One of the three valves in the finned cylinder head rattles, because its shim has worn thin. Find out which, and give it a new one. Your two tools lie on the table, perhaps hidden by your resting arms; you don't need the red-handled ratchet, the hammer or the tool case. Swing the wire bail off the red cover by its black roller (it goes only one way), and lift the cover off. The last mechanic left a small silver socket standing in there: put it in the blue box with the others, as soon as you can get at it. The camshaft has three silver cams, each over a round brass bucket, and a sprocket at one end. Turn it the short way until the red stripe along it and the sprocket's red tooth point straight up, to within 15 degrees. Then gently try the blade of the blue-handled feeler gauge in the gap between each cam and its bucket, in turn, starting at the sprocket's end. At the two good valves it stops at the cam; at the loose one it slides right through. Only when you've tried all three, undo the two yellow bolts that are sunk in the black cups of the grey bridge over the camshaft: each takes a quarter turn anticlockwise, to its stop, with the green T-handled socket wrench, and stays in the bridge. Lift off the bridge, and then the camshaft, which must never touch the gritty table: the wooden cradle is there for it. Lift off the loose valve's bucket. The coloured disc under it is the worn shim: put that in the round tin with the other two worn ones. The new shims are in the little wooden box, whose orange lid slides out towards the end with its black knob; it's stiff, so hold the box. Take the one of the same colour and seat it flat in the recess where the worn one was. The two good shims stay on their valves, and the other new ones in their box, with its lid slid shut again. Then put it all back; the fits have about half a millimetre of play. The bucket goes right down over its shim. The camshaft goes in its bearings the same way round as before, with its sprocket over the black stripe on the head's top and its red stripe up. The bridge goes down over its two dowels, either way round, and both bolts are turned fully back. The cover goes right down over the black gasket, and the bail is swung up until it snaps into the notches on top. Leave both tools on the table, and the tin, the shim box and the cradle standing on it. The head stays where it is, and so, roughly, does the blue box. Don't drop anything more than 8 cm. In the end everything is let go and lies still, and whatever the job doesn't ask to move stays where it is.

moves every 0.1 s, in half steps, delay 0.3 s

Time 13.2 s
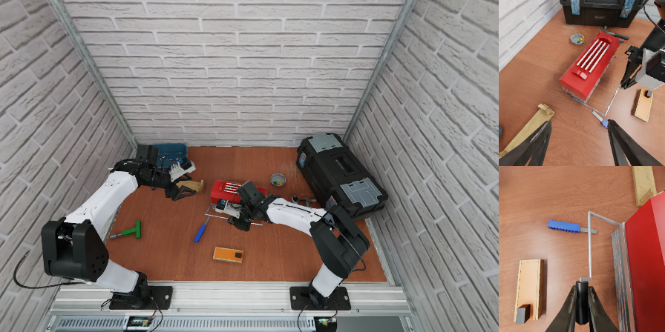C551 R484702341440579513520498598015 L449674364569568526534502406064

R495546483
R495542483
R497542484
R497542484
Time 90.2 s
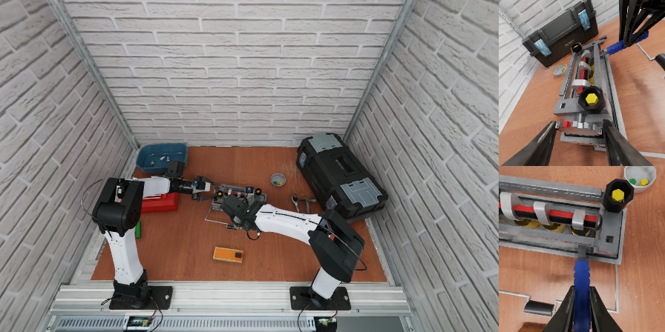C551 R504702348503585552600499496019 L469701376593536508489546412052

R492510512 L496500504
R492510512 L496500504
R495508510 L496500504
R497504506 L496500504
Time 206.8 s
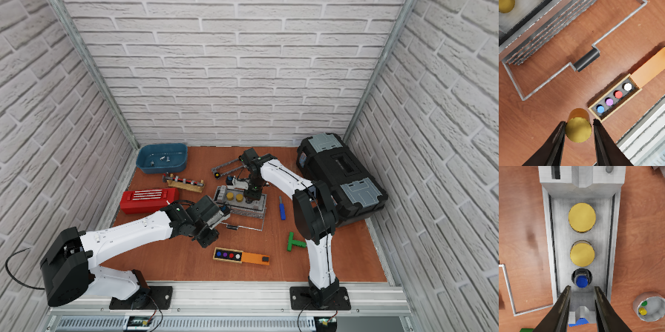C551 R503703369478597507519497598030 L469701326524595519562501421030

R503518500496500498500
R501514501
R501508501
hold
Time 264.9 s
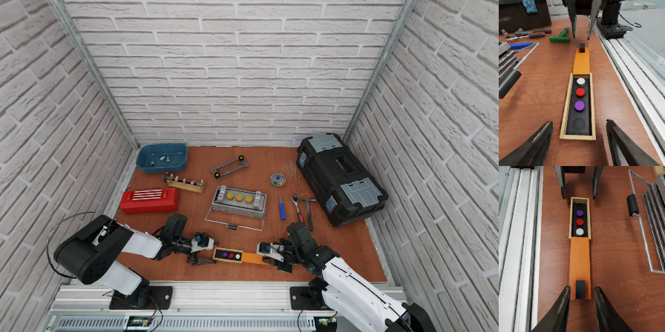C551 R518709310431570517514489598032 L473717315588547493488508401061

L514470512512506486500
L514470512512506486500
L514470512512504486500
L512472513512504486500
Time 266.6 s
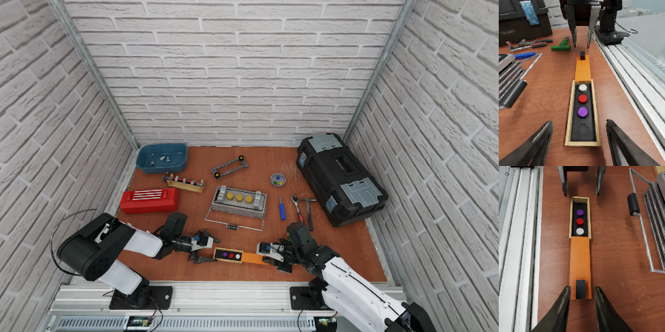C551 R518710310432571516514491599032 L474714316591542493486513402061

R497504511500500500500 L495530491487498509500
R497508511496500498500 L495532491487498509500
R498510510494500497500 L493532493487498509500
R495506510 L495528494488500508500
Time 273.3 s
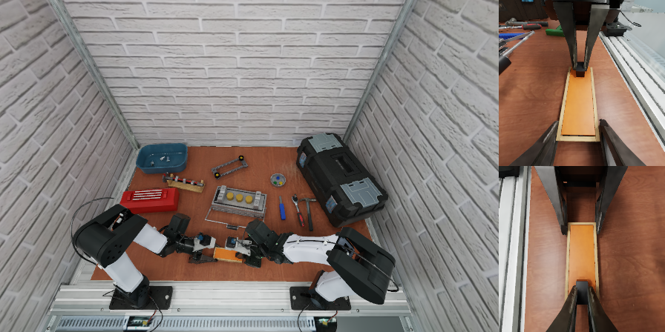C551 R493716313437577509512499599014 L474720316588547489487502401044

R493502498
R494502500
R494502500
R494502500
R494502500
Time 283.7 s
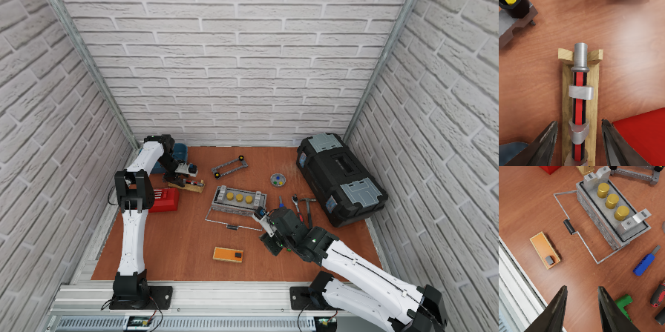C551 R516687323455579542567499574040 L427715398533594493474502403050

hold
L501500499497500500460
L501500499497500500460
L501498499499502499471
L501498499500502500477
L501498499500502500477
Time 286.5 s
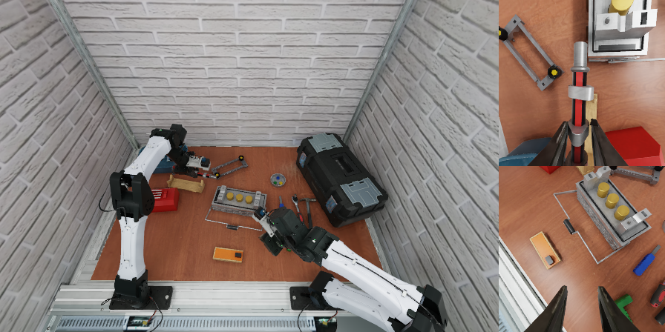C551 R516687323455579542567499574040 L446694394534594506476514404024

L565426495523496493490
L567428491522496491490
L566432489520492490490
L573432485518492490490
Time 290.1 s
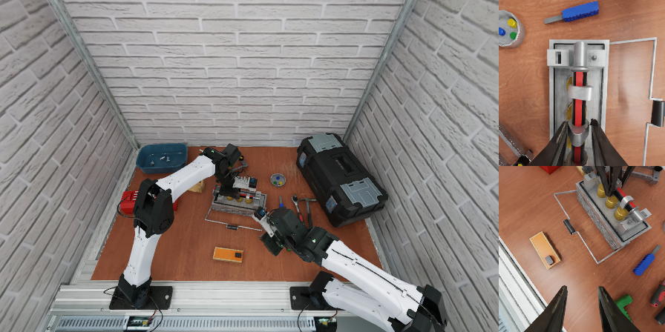C551 R516687323455579542567499574040 L492699370534594499478507403024

L501486501
L501486501
L501486501
L501488501
L501488501
L501488501
L501488501
L501490501
L500494500
hold
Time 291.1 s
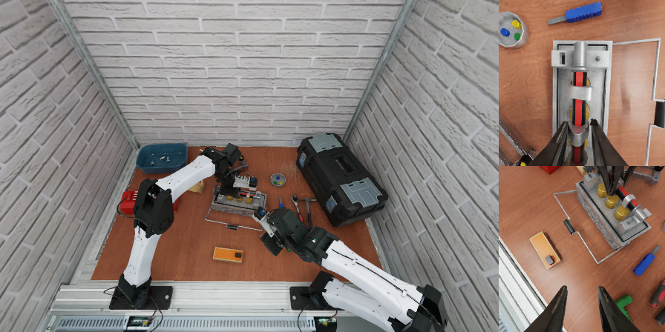C551 R516687323455579542567499574040 L492698371535594501479509403024

L497502497
L497504497
hold
hold
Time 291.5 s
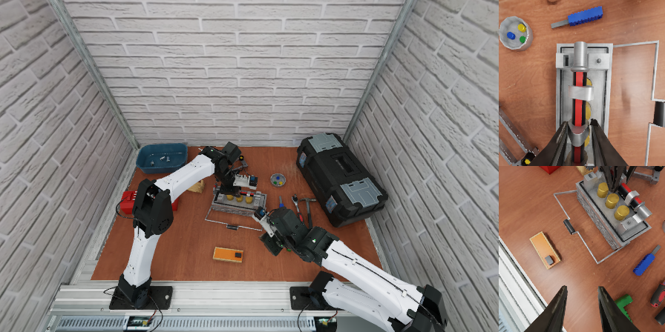C551 R516687323455579542567499574040 L493697371535594501479510403024

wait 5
L500510497
L500516497496500501490
L500522497
L501524499494498503490
L501526499494500503490
L503532500494500503490
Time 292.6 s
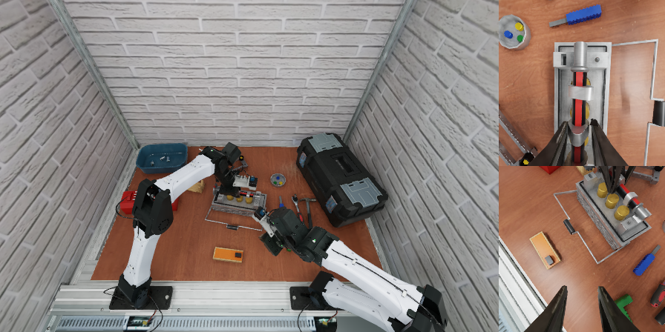C551 R516687323455579542567499574040 L492697370535594501478509403024

L503538500493500504490
L503540500493500504490
L503540500493500504490
L503540500493500504490
L501540501493498504490
L503540500493498504490
L503536500493500504490
L501524499
L500510500
hold
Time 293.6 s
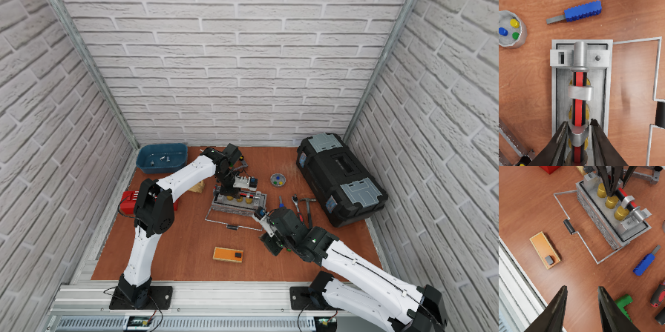C551 R516687323455579542567499574040 L493700371534594499478507403024

hold
L499502499497500500523
L499502499497500500523
L500502497499500499520
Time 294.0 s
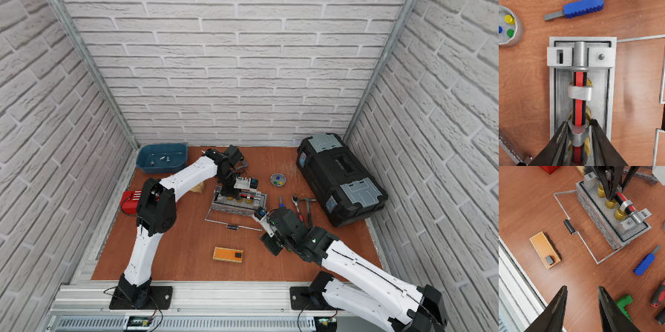C551 R516687323455579542567499574040 L493702371534594499478506403024

L500504494
L499504496
L499504496
L499490496501500499500
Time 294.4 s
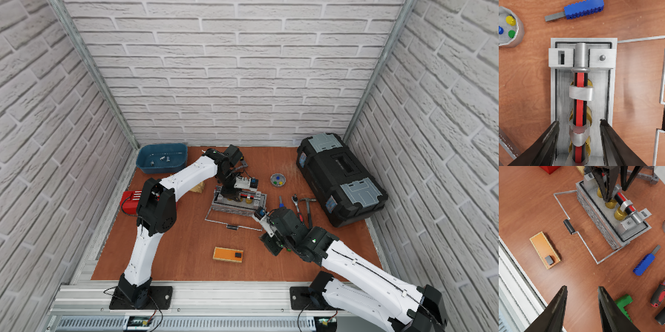C551 R516687323455579542567499574040 L493702371534594499478507403046

L500474497504500496500
L501446501510498493500
L503418506516496488500
L502396520521490481500
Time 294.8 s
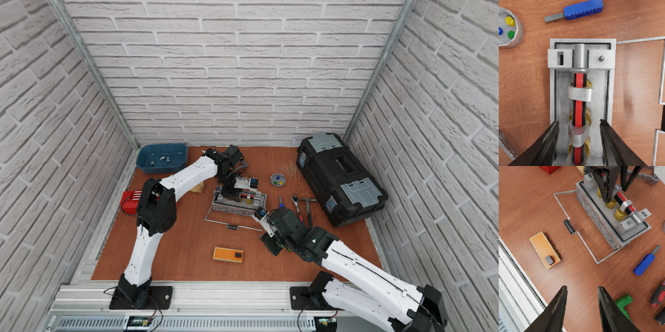C551 R516687323455579542567499574040 L493702371534594498478506403046

L501380534524486476500
L493390549523480474507
L484406569521476476507
L478422589520468474510
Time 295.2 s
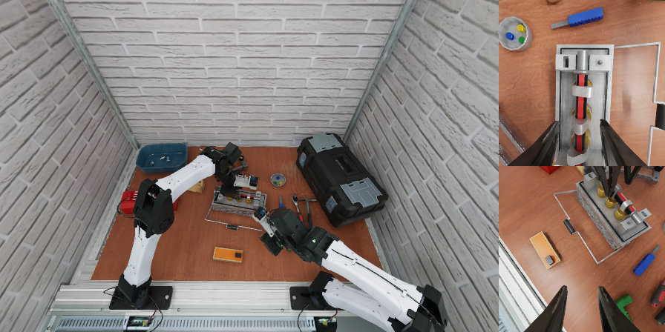C551 R516687323455579542567499574040 L494694371538592503480512403046

L481430598518466473506
L490442579517472477500
L492464577512474478508
L492486580507472478508
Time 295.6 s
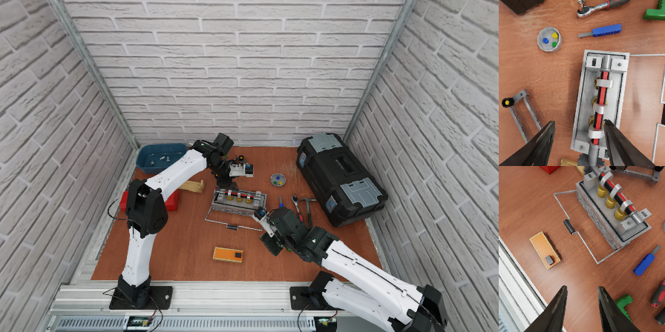C551 R516687323455579542567499574040 L490687382545588514495518402058

L488500591504470478500
L478512601503468479507
L473514602503468479507
L474510599504468478500
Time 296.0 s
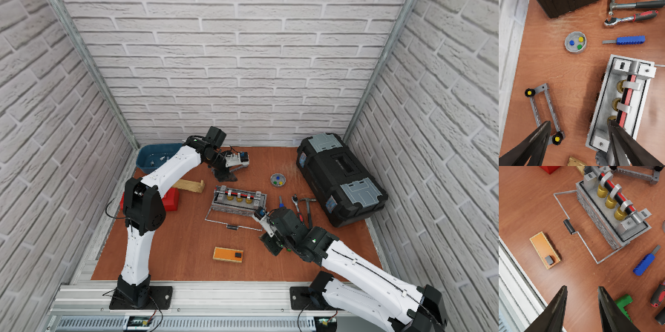C551 R516687323455579542567499574040 L487685392551583522510520403065

L472510595504470478508
L471512593505470479508
L470516592505470479500
L472530582502474482500
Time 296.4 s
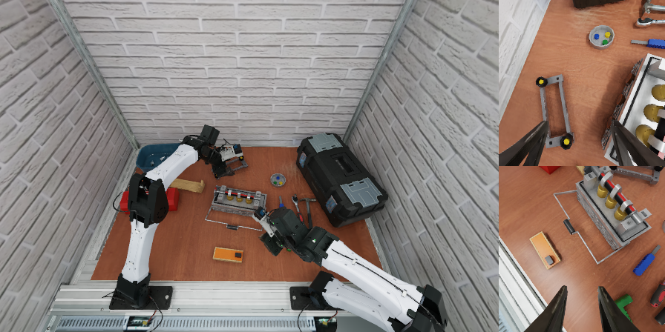C551 R516687323455579542567499574040 L482692404553580528526516405076

L474536572501476483500
L477534561501480486500
L486520547503486489500
L494512538503490492505
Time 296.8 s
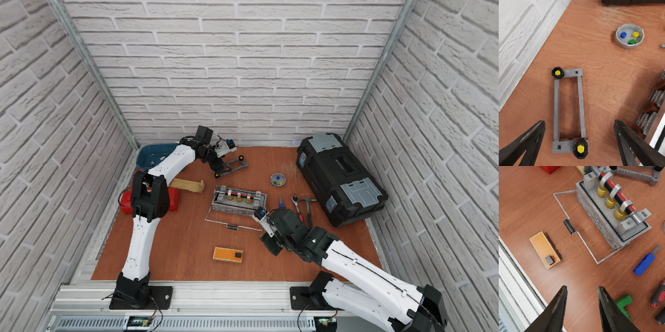C551 R516687323455579542567499574040 L476700414554578532540510409079

L500506530506494495505
L499506525504496496500
L497510521504496496500
L497506521504496496500
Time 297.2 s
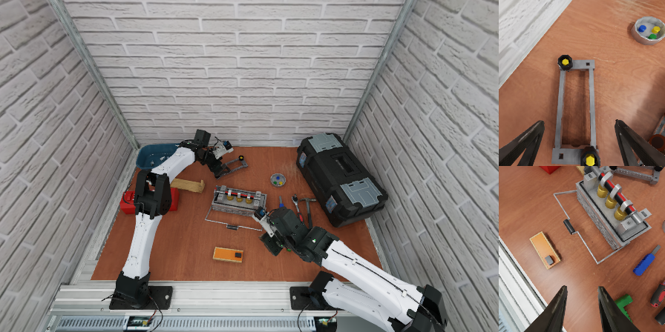C551 R516687323455579542567499574040 L474707417554578532545506411083

L496506520504496499500
L495506518
L493510517504496499500
L493510517503496500500
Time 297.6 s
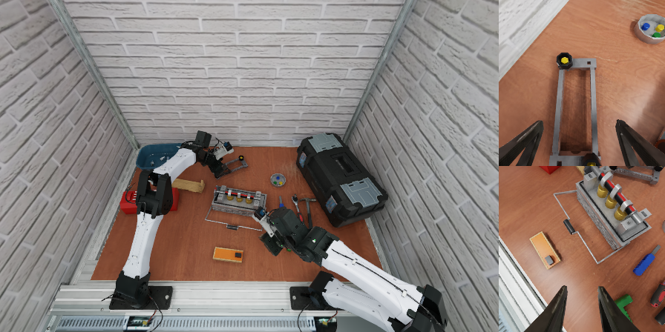C551 R516687323455579542567499574040 L474709418555578531545504411084

L493510517
L493508517
L493500517
L495492518506496497500
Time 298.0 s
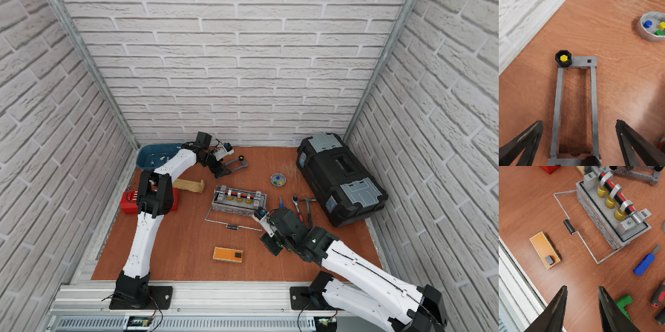C551 R516687323455579542567499574040 L474712418554578531545504411084

L495490518506496497500
L495490518506496497500
L496490517506496497500
L496492514
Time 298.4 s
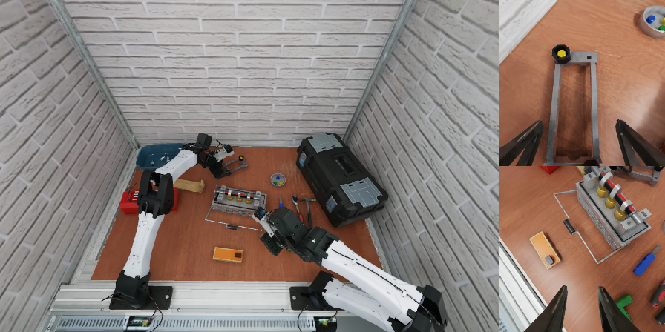C551 R516687323455579542567499574040 L474713418554579530545503411084

L500496508
L501498504
hold
hold
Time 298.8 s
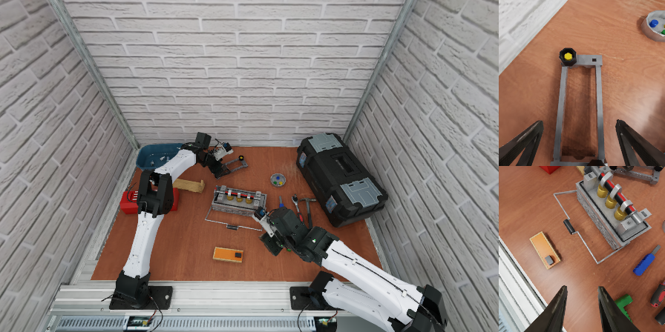C551 R516687323455579542567499574040 L473712419554577533547504412084

hold
L499504499
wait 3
L500512497497500503500
L499520496
L500524494494500503500
L500520494
L500520494
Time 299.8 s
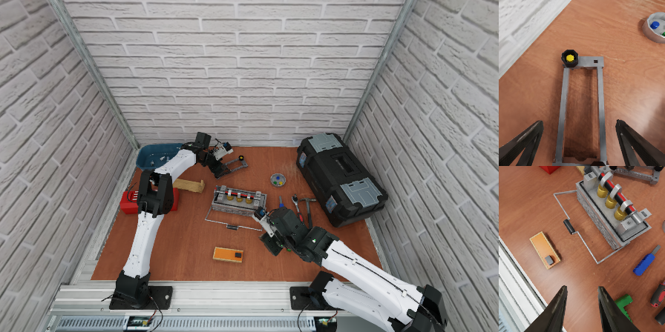C551 R516687323455579542567499574040 L474712420555577533547504412084

L500518494497500503500
L500518494497500503500
L500522494496500504500
L500522494
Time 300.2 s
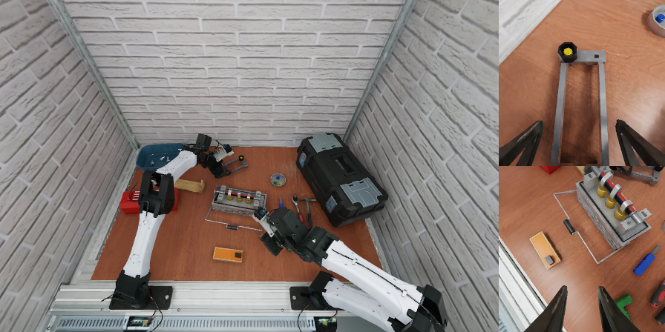C551 R516687323455579542567499574040 L473715420554578531547503412084

L500516494
L500506497
hold
hold
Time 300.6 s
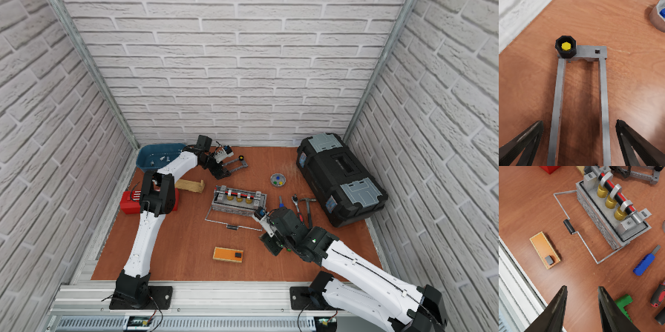C551 R516687323455579542567499574040 L473718419554579530547502412084

hold
hold
hold
hold
hold
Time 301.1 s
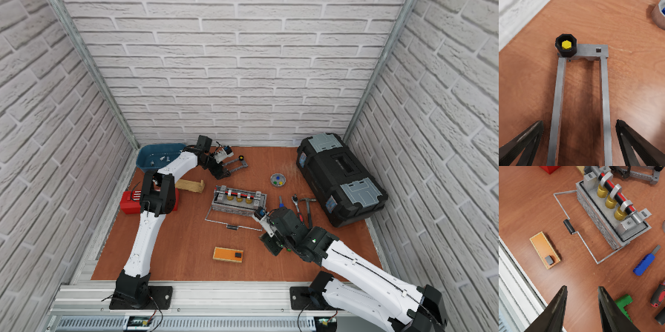C551 R516687323455579542567499574040 L473718420553579531547502412084

hold
hold
L500498500499502499460
L500498500499502499460
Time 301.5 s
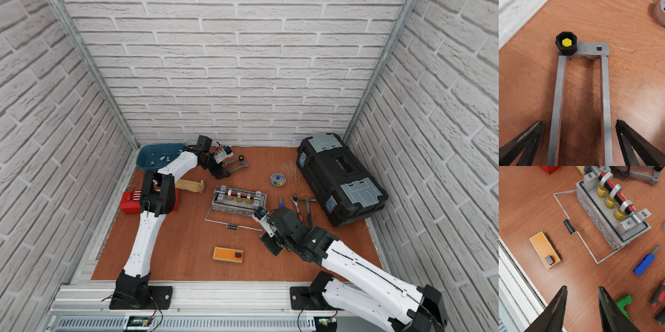C551 R516687323455579542567499574040 L473718419553580530547502412084

L500500500501500499460
L503500497501502499460
L503500497501502499460
L500500497501502499460
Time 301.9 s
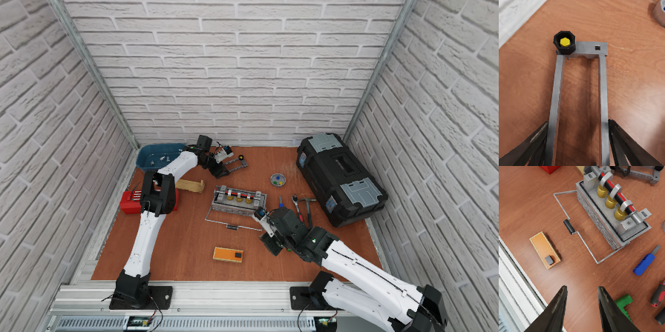C551 R516687323455579542567499574040 L473718419552580530547502412064

hold
hold
hold
hold
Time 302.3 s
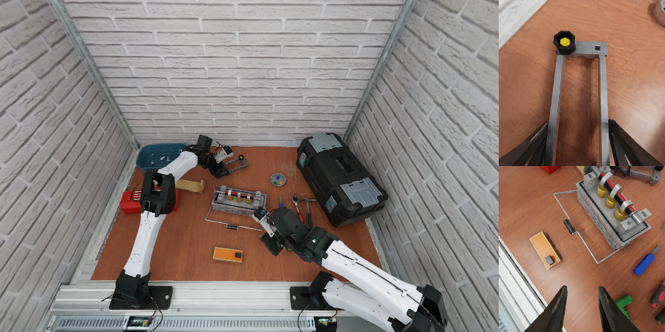C551 R516687323455579542567499574040 L473718419553580530547502412064

hold
hold
R508506506499498493500 L501484499
R516510512502498487500 L503468500504502499490
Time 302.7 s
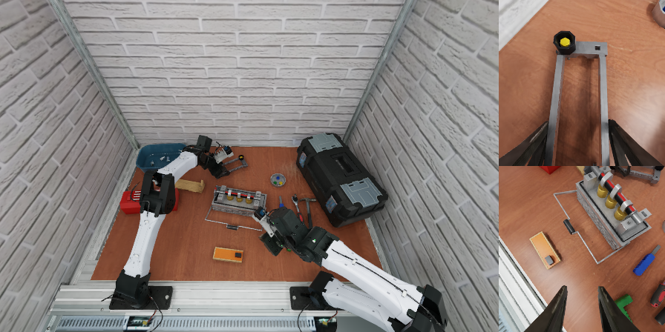C551 R516687323455579542567499574040 L473718419553579530547503412064

R530520519504494478500 L509440498509504498490
R539524519504490472500 L515412492513506496490
R540524518504490469500 L516396494516506497490
R544526516502488466500 L523370484520512495490
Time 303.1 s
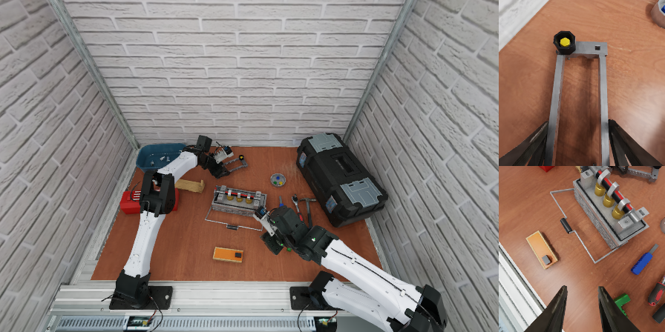C551 R518688325457580543567496574040 L473718419553579530546503411064

R549526515502486463500 L531346480526516493490
R536518510501488472500 L526360487523514493490
R536516510501486472500 L528358483525516491490
R541516509500484470500 L528366475523518493490
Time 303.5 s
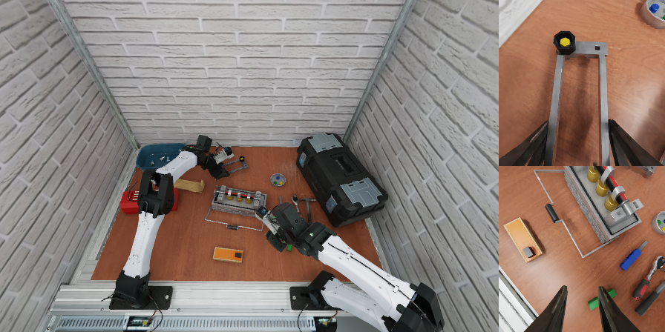C551 R523692328466584543564487575040 L474715416553580528543503410064

R552522513496484466500 L528364459523522493490
R556522511496484463500 L531354451523524493490
R555522507493482463500 L533350446525526491490
R554520506492480464500 L531352445526526490490
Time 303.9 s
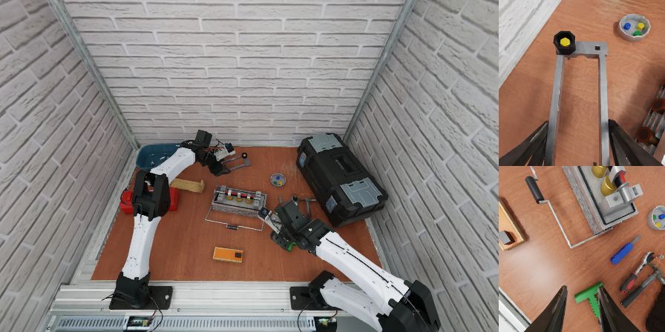C551 R529696330476587542559479578040 L476703412555578529536509407064

R555520504490478466500 L527360441525526491490
R555522499488478465500 L523374430522530491490
R555524496483476467500 L524386425520532493490
R551524491482478468500 L523396420517532492490
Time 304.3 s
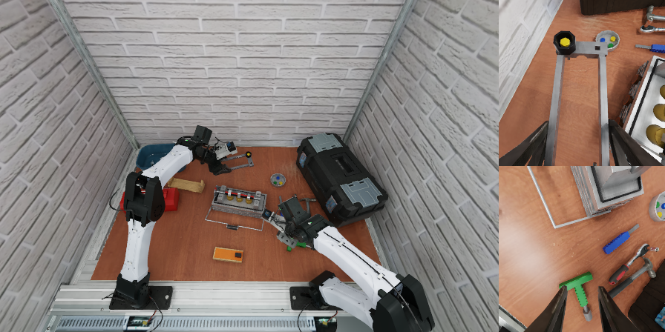C551 R538700332488592539550472582040 L480690404559576527525515404064

R547524490479480471500 L524422416512534495490
R540524485477480472500 L526442409507536496490
R536522486477482478500 L523458415506534497490
R529524482477486480500 L520474412501534499490
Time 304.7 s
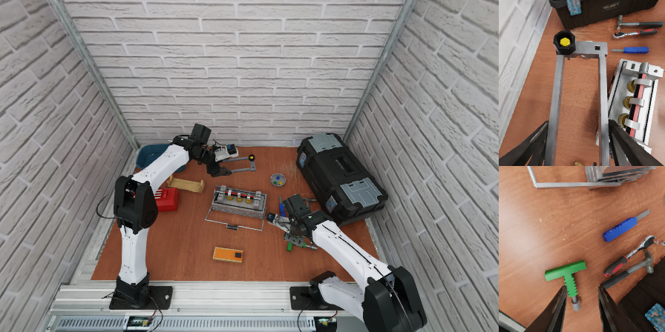C551 R546706332500595531538471588040 L482681392563575521509521403064

R525524480477488483500 L519480416499534499490
R516516482481490488500 L515470436500526494490
R514516482481494490500 L514474450499522493490
R511514482481496490500 L512478460499518493490
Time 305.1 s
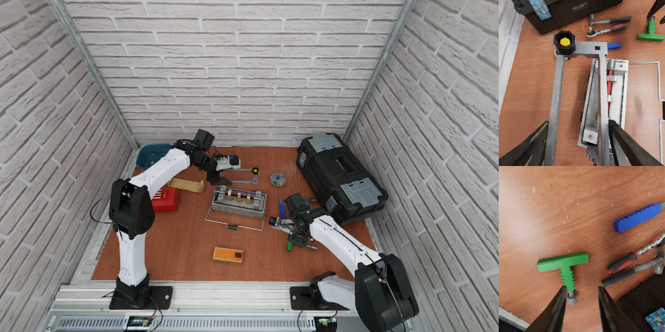C551 R550710331507597523530476592040 L485685379562578508492517402064

R509512483485496492500 L511470471499512493490
R508508485486496494500 L512478478497508494490
R508506485488496495500 L512484486496506493490
R508508485486498494500 L512492489495504494490
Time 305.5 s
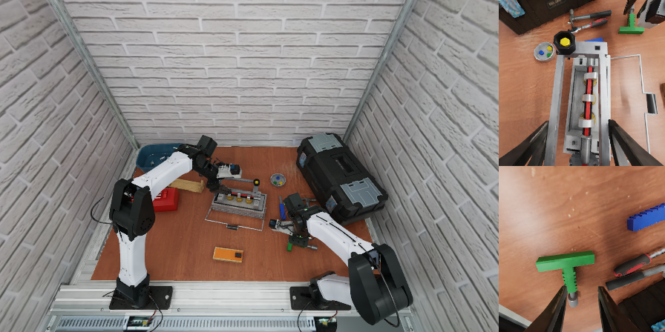C551 R552713331510598518528480594040 L485688374561579501483514402064

R507508483486498494500 L510498491492504494490
R506504486488498495500 L512500492492502494490
R506502486490498495500 L512502492490502495490
R506502486490498495500 L510502493490502495490
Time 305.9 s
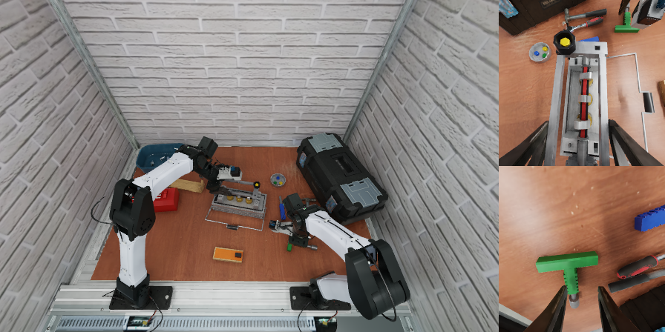C551 R552714330511598514527483595040 L485689373561580499481513403064

R506504486488498495500 L510502493492502497490
R507506483488498495500 L510502493492502497490
R505504485488498495500 L512496495493500495490
R505500488490498495500 L512490495495500494490
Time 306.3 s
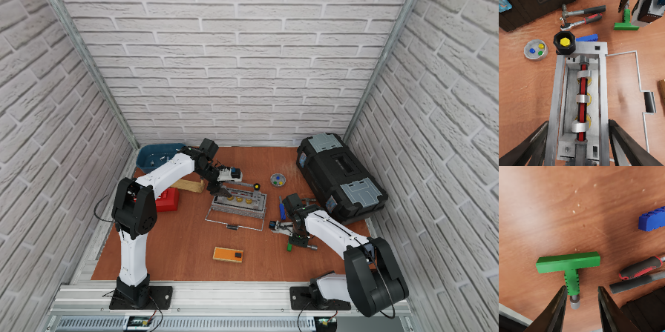C551 R552715330512598514527484595040 L485692373560580497481511402064

R505500488490498495500 L512486495495500494490
R505500488490498495500 L512486495495500494490
R505498488492498497500 L512484495495500494490
R505498488492498497500 L512484495495500494490
